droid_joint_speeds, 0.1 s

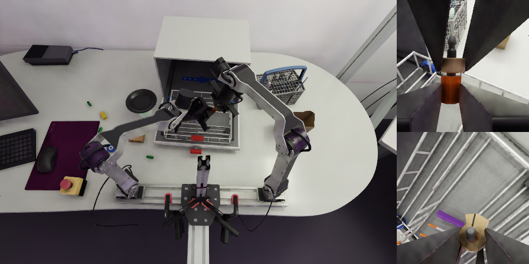R joints 36 103 99 -70 -4 88, 316 -63 217, 19 19 -96, -76 -59 -27, 22. L joints -41 90 55 1 14 15, 308 -41 199, 46 -71 -52, -87 -47 -13, 17. Camera -188 14 920, 48 0 -88, 2 -100 1

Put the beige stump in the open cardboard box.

[-0.11, 0.00, 0.15, -0.15, -0.02, -0.11, 0.82, 0.00, 0.00, 0.00, 0.00, 0.00, 0.00, 1.00]
